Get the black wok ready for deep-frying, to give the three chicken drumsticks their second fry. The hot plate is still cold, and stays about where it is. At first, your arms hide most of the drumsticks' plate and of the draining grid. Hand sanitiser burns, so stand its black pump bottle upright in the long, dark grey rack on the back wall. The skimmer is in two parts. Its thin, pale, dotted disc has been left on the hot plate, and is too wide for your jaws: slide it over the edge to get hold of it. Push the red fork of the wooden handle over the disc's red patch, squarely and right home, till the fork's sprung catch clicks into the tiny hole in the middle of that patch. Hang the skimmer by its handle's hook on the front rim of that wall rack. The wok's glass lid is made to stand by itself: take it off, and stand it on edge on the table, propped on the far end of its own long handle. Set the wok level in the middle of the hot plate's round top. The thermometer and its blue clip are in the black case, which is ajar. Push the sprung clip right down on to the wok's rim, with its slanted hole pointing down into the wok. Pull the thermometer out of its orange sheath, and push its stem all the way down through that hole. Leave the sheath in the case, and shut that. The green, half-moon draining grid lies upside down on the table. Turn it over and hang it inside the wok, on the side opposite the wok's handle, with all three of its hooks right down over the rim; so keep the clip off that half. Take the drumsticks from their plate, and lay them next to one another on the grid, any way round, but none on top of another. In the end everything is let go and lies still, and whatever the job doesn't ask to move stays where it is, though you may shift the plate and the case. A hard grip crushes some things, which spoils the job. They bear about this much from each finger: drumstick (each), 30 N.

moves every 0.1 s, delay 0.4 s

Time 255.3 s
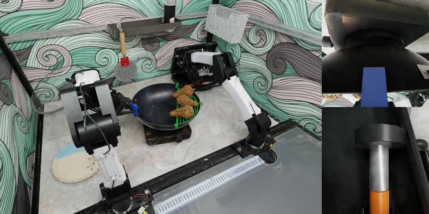C539 R558662505548585523517517403025 L467625393565567537452498588024

R500499500501500500494 L500506498
R500499500501500500495 L500506498
R500499500500500500495 L500506498
R500499500500500500507 L500506498
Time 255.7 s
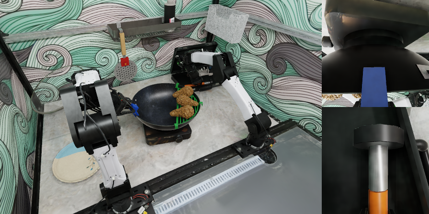C539 R558662505548585523517516403018 L467625393565567537452498588024

L500506498
L500506498
L500506498
L500506498
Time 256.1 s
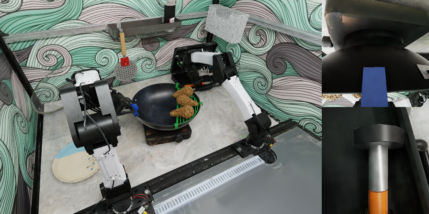C539 R558662505548585523517516403017 L467625393565567537452498588024

L500506498
L500506498
L500506498
L500506498
L500506498
L500506498
L500506498
L500506498
R503485498499500499500 L500506498498500501521
R507470495497500497500 L500506498498500501521
R507467496497500497500 L500506498498500501519
R508463494498500498500 L496497501
R511469491498499498500 L496496501
R511477490497499498500 L497495502
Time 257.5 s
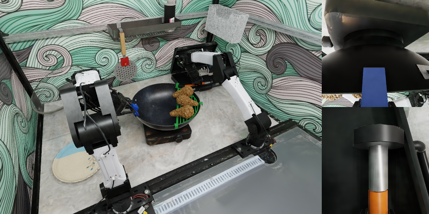C539 R558659504548585522517516403017 L468627392565568534453501588043

R506463486500494498500 L484481495
R501446481502490498500 L471467488
R489441486503482497500 L474469489
R477444497505476497500 L487480491
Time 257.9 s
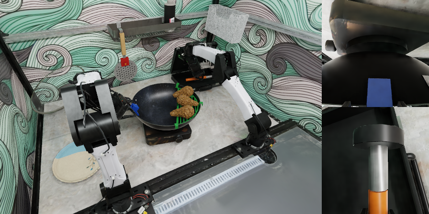C539 R559650504548585522517516403017 L468628392565569534453501588044

R466457501504472494500 L503494491499504498500
R461466503503470492500 L504497494499503498500
R459465505505470491500 L502496498
R461462506506470491500 L502496499
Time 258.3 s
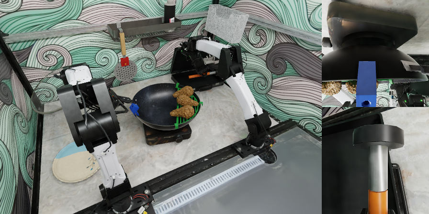C539 R561639499548584524524514404017 L459621391562569538449498586044

R462461505507471491500 L501496500
R462459505508472491500 L500496501
R461457503509472491500 L500496502
R460455502510472491500 L500497502
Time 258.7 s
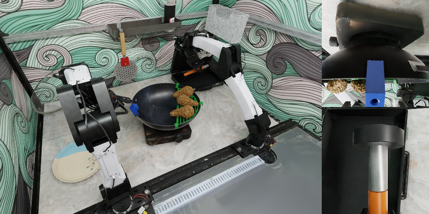C539 R549630496544582537551511415017 L460621388564569535451501587044

R460457500510473490500
R459454498511473490500
R459452497512474491500
R459456495512474490500
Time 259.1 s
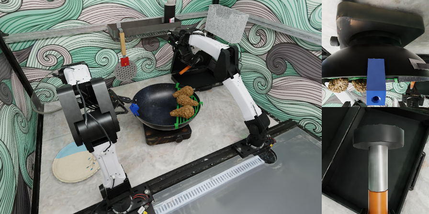C539 R538623494538578549573507432017 L460620388564569535452500588044

R471467498510482492500
R470467497511482493500
R469460497512482494500
R473464498512485496500
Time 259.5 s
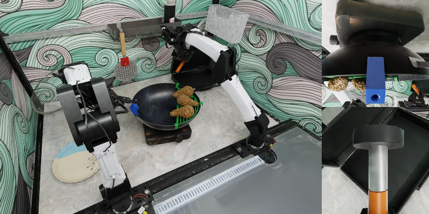C539 R525613490529572563591500458017 L460620389564568535452500588044

R468458494513484496500
R465462491513482494500
R471466494512486496500
R468467491513484495500
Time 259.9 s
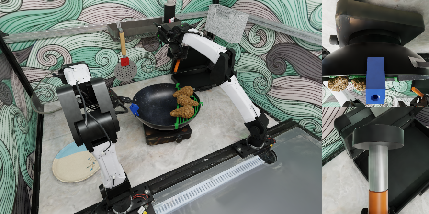C539 R519610487524568569596494473017 L460620389564568535452500588044

R466464488514483495500
R472463491513486497500
R468451488516485500500
R467448484517484499500
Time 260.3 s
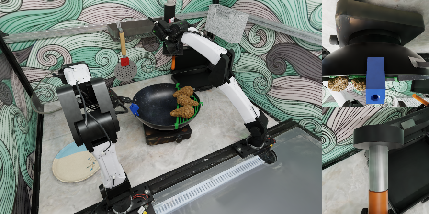C539 R511604483517563576599487489017 L460620389564568535452500588044

R475454488515487500500
R473454482515486499500 L500493501507504503500
R471453480516485498500 L500486503514508506500
R476458484515488500500 L500486503514508506500
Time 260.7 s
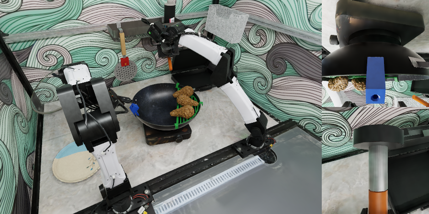C539 R504602478510558581597477504017 L460620389564568535452500588044

R473457479516487499500 L500478504518509508500
R472456476517486499500 L500472504522510509500
R478458482515489501500 L500474503519508508500
R477456476516487501500 L500472503521509508506
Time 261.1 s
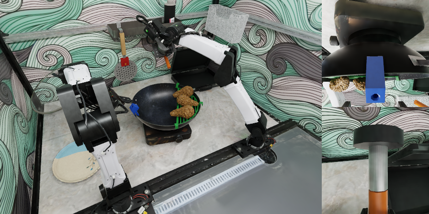C539 R498597472502551586593468517017 L460619389564568536455496589044

R476454473517487500500 L500472503522509509506
R481458478515490501500 L499477502518508508500
R478456472516488502500 L499474501520508508500
R479458469517487500500 L499472502522509509500
